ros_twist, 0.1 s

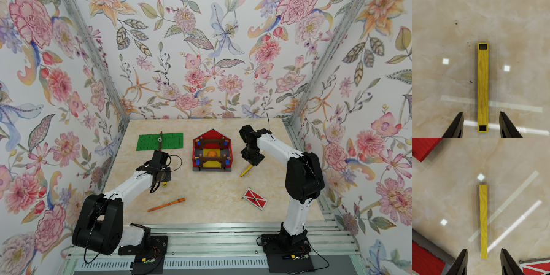R 367 -205 86, 14 -14 -98, -75 -66 -1, 34. L 303 259 64, 47 6 -88, 12 -99 0, 35. Camera -130 47 872, 65 -2 -76, -1 -100 1

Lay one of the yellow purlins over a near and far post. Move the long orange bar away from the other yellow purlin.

right_twist: {linear: {x: -0.004, y: -0.004, z: -0.016}, angular: {x: 0.00, y: 0.06, z: 0.00}}
right_gripper: {position: 0.033}
left_twist: {linear: {x: 0.000, y: 0.000, z: 0.000}, angular: {x: 0.00, y: 0.00, z: 0.00}}
left_gripper: {position: 0.036}
